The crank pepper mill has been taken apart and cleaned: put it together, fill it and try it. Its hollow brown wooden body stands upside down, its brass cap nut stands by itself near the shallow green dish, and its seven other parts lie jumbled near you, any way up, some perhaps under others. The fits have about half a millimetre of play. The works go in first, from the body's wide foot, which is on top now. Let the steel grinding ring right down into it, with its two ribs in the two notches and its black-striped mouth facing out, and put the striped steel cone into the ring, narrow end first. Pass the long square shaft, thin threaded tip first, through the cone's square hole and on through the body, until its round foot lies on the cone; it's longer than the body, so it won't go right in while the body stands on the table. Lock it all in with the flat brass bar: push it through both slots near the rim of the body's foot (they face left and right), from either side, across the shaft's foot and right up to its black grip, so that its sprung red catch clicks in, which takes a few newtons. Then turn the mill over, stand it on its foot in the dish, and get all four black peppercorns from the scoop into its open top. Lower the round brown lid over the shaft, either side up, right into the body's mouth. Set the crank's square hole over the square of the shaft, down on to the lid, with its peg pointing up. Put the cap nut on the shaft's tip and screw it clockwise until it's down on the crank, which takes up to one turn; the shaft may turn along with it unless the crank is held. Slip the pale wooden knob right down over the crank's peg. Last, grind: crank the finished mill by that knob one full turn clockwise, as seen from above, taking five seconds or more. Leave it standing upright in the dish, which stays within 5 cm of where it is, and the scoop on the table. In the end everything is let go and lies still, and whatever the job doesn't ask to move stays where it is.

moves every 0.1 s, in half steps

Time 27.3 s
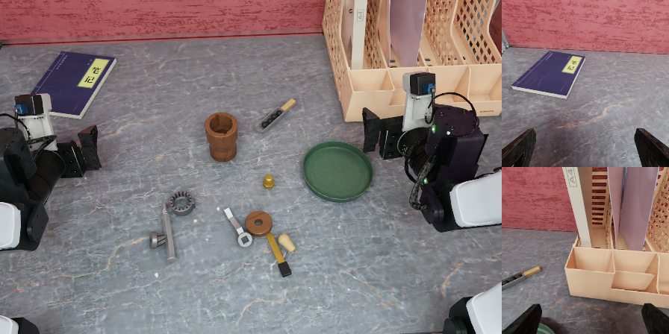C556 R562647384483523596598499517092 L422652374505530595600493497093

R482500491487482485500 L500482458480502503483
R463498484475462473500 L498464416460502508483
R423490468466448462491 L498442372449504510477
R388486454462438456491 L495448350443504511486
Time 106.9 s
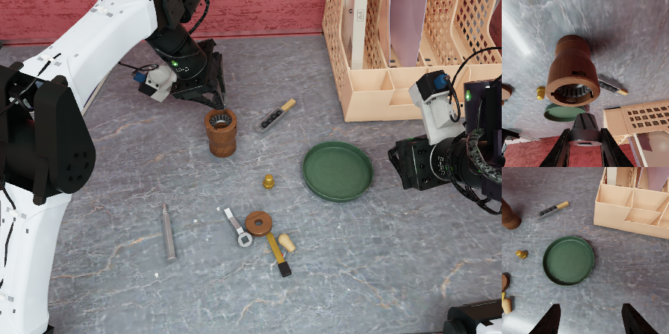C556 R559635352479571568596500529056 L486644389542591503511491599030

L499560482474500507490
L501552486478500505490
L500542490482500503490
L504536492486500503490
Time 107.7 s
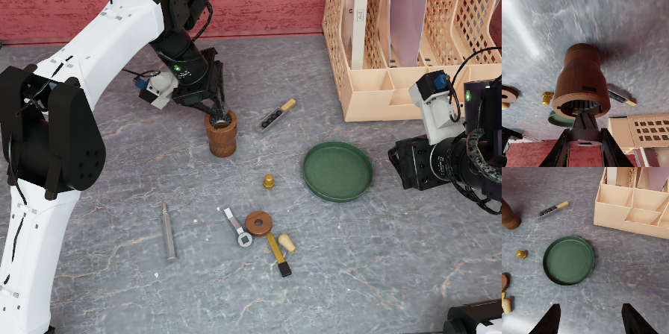C556 R559635352479571568596500529056 L486649388539592497511498599030

L502530494490500502490
L502520496492500500490
L502506496
hold
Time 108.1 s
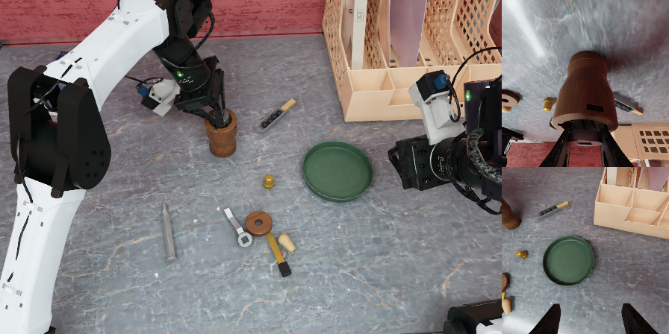C556 R559635352479571568596500529056 L486653387539592493511503599030

L502496500
hold
hold
hold
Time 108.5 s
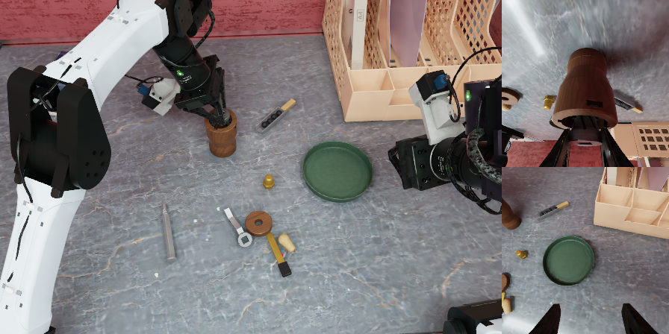C556 R559635352479571568596500529056 L486652387539592493511502599030

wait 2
L500502500500500500514
L500502500500500500507
L500502500500500500505
hold
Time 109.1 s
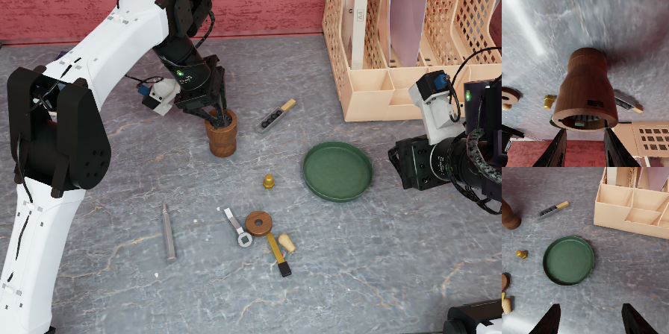C556 R559635352479571568596500529056 L486652387540592493511503599036

hold
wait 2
L496476496504506504500
L494450492506512504500
L481440471515534513500
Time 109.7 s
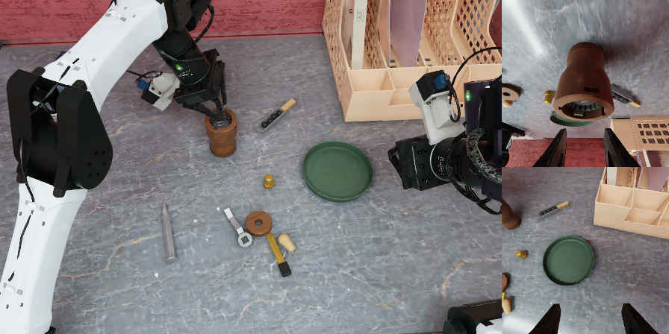C556 R559635352479571568596500529056 L487647388540591495513500599036

L466446448523554523500
L446472407525570531500
L438468385532580532500
L430468376539586528500
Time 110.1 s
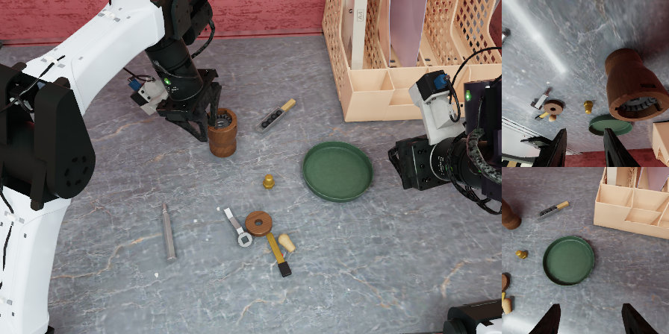C556 R559635352479571568596500529056 L481647371526596486543501590036

L431472393547590524500
L432500407547590522500
L432524411543592526500
L439542427539592526500
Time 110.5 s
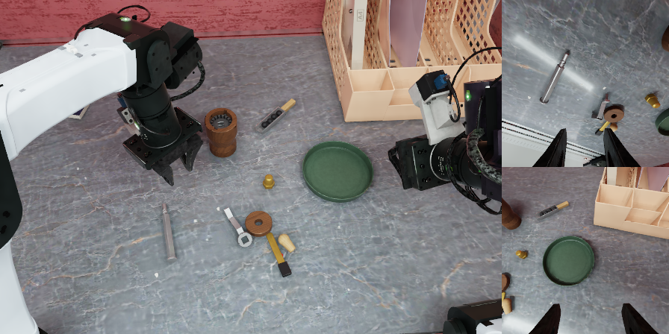C556 R559635352479571568596500529056 L472648348511599491577497563036

L447546443537592526500
L463554476535584524500
L474562501531576522500
L485540521527552515500
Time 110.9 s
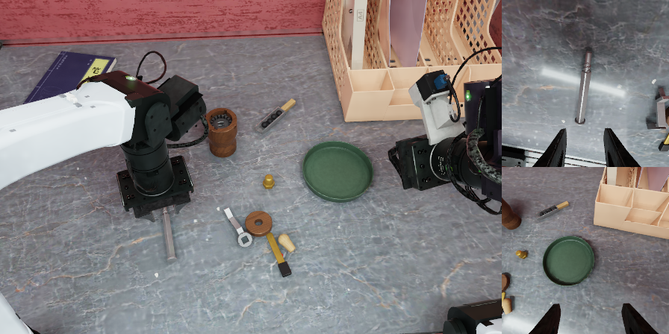C556 R559635352479571568596500529056 L467659337498600497596502529036

L491516528522532509500
L495496530520518505500
L495492522514512505500
L493492514512508505500
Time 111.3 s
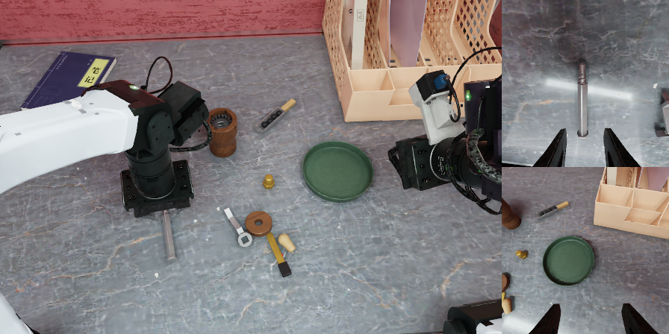C556 R559635352479571568596500529056 L467660339497600502598502521036

L493494512510506504500
L494494508508504502500
L496494504506502502500
L498494502
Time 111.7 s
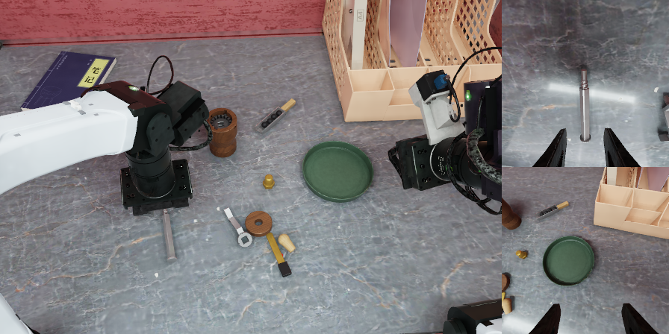C556 R559635352479571568596500529056 L466660340495600506598503519036

L500494500
hold
hold
hold
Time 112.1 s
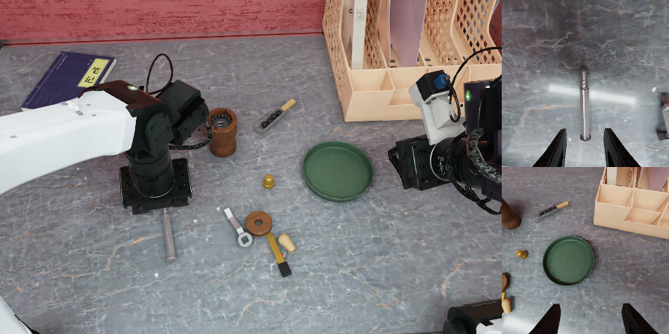C556 R559635352479571568596500529056 L466660341495600507598503518036

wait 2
L498518500
L498536500
L498548500
L500550506502498500500
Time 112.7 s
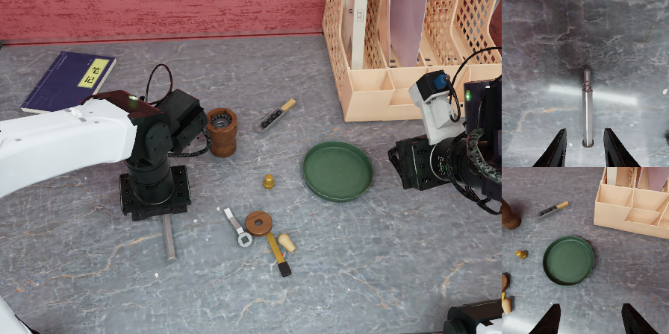C556 R559635352479571568596500529056 L465663339495600507598503518036

L504540510
L504538510
L502538510
L500538506
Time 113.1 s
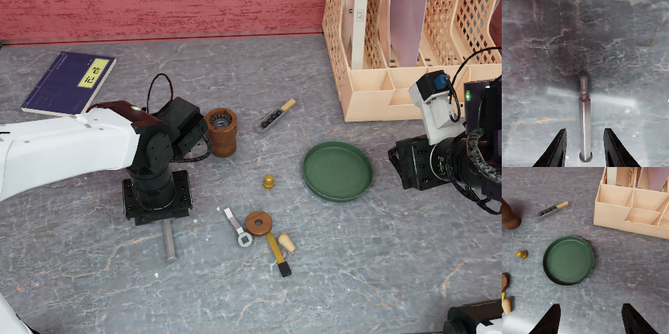C556 R559635352479571568596500529056 L466667340496600508598502518036

L498532504
L498530504
L498530506
L496534504
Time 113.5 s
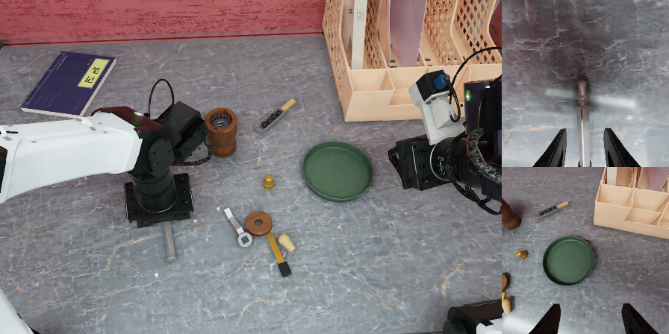C556 R559635352479571568596500529056 L466670340497600509598502519036

L496534502
L496528502
L498522502
L496518502
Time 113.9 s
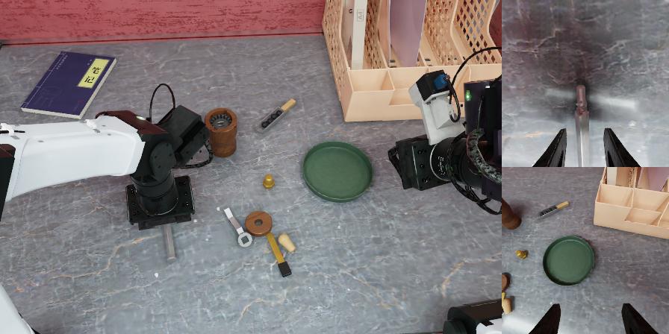C556 R559635352479571568596500529056 L466671341497600509598501519036

L496518500
L494518500496498504500
L494518498496498504500
L496514498
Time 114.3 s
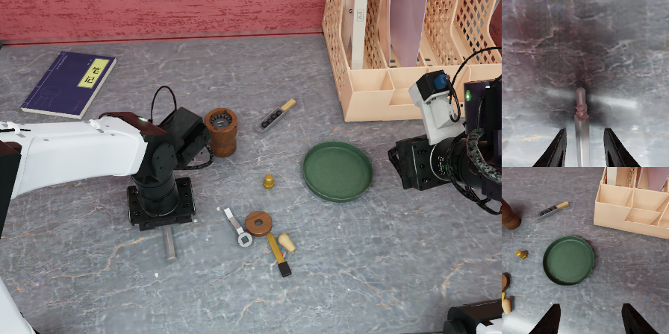C556 R559635352479571568596500529056 L466673340496600508598503518036

L498508500
hold
hold
hold
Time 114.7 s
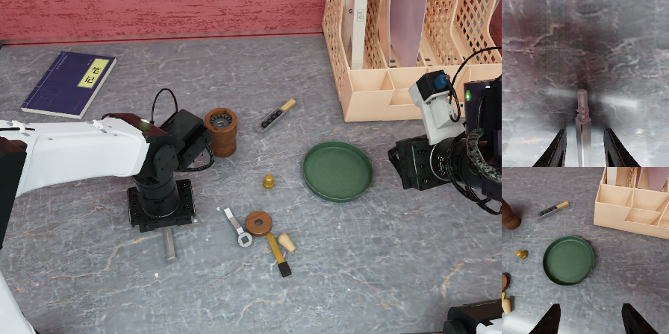C556 R559635352479571568596500529056 L466674340495600507598503518036

L500498502500498500464
L500498502500498500464
L500498502500500500486
L500498502500500500490
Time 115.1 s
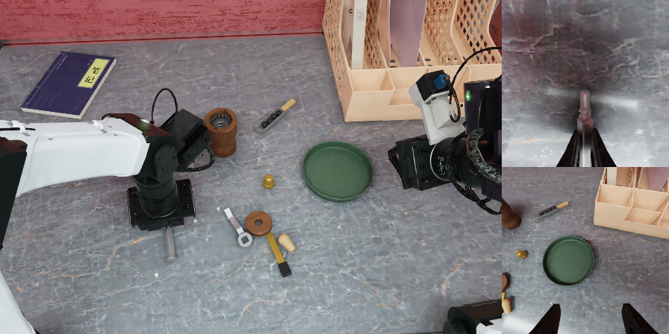C556 R559635352479571568596500529056 L466674340495600507598504519012

L500498502500500500489
L500498502500500500489
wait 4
R494498502514476501500 L500472500
R486494503528454501500 L500444500
R470492505540436502500 L504418502496496492490
R450488504546424502500 L504400500493492486490
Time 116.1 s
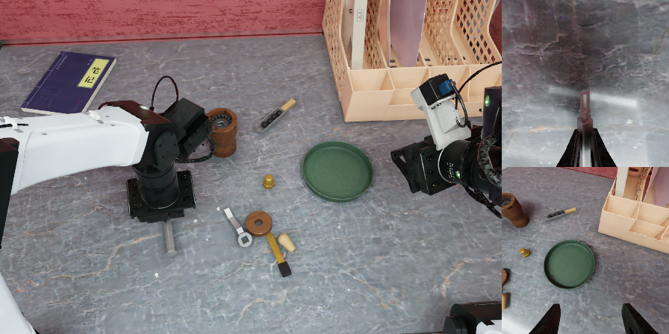C556 R559634353468563571590497543056 L466668342495600507598503520012

R426478504552414503496 L529384511480484465490
R416470506556412505500 L557380519467476446490
R408468505556412505494 L591386532459474436490
R404468505556412505500 L611406531451474434490
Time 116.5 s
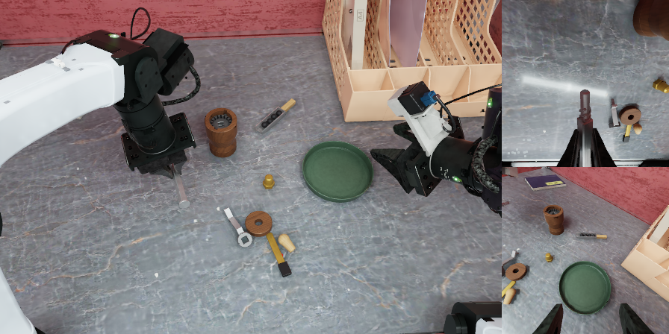C556 R548632355440547565567485573051 L473648354518598501593482533012

R398466501558414505495 L623426526443474431490
R394466499558414507500 L629430526439474427490
R392464493560414507500 L609436519440470423490
R396462493560416507500 L594442511442468421490
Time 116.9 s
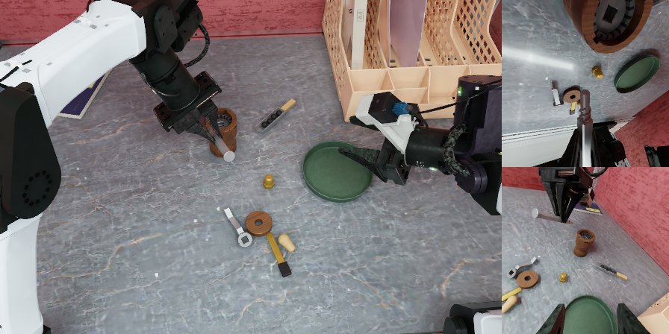C556 R533631357417534544535468588047 L488640364549586485578464552012

R400454495562418509500 L561456489455478442490
R404452493564418509500 L545462486470488458490
R410464488562418509500 L535472488483496473490
R419474480558418509500 L527480489489498481490
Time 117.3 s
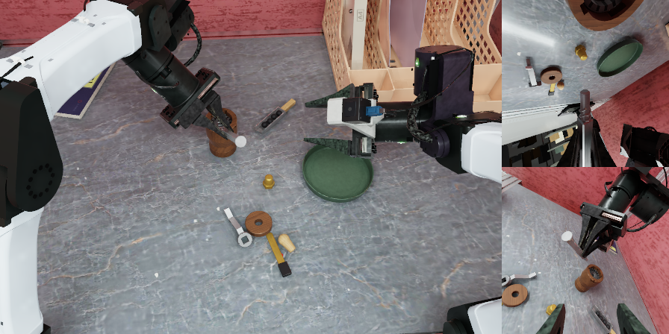C556 R518626359404523517501443582047 L492637364563575479567461563012

R423490472550424508500 L520484493493500486490
R428504464540432508500 L518488493495500486490
R454512462522452507500 L516490495497502488490
R480512465508472504500 L512494495498502492490
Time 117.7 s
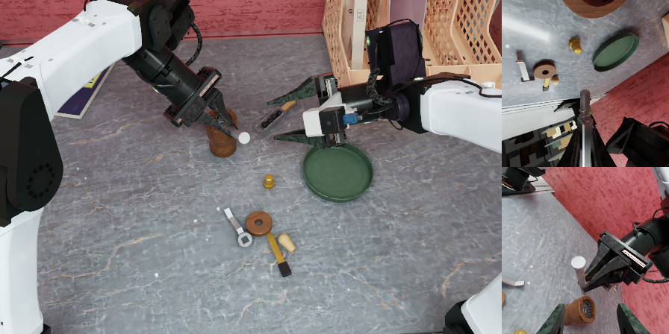C556 R507625358403521493479427565047 L493635364567571478564459564012

R501506472498486504500 L506498494
R503502478494490504500 L502502496
R503502482492492504500 L498502498
R503500484492492504500 L498504498
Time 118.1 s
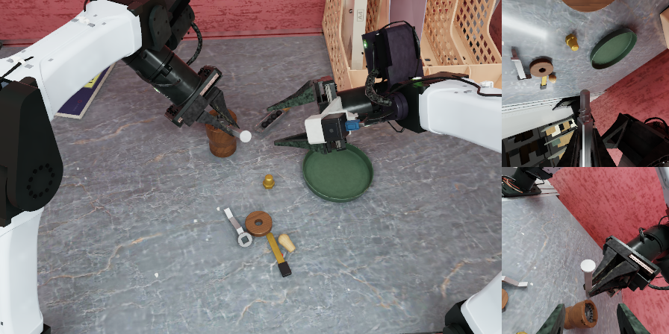C556 R507626356403521489477426563047 L494635364568570478564458564012

R501500488494494504500 L498504498
R500500494494498502500 L498504498
hold
R502504500
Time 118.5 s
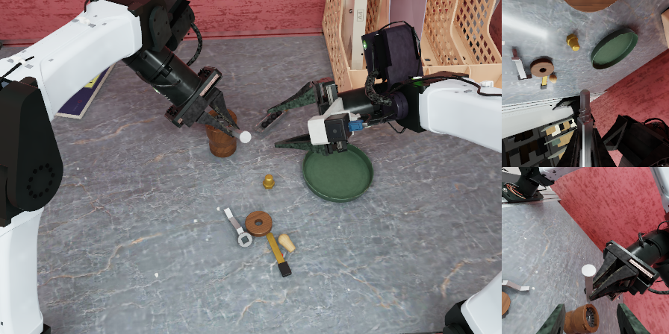C556 R507625355403519487477426563047 L494635364568570478564458564012

R502504500
R500504500
R502506500
R502506500
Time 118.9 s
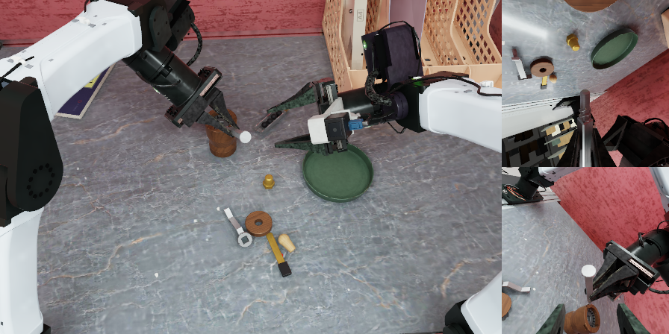C556 R507625355403519487477427565047 L494635364568570478564458564012

R502504500
R500504500
R500504500
R500504500
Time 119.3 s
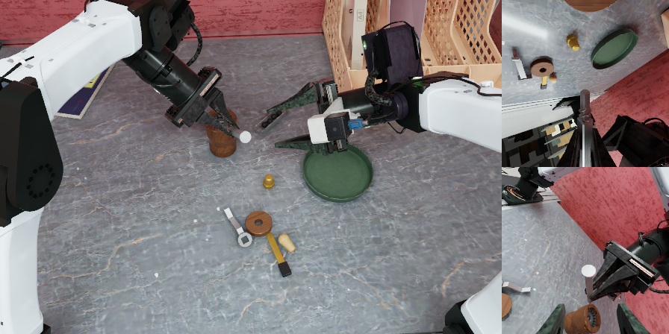C556 R507625354403519487477428565047 L494635364568570478564458564012

R500504500
hold
hold
hold
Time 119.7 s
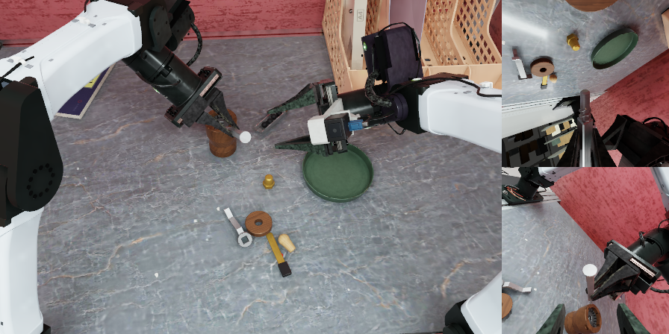C556 R507626354403519487477428565047 L494635364568570478564458565012

hold
R482508503502498500500
R468512502502496500500
R466514502
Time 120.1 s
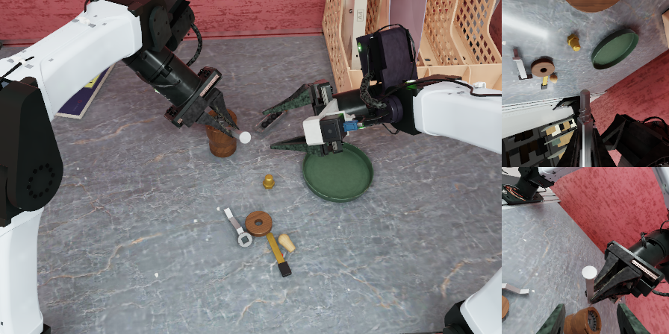C556 R504627354403519485476427565047 L494635364568570478564458565012

R466512500502496498500
R470506503
R470504503
R476502505
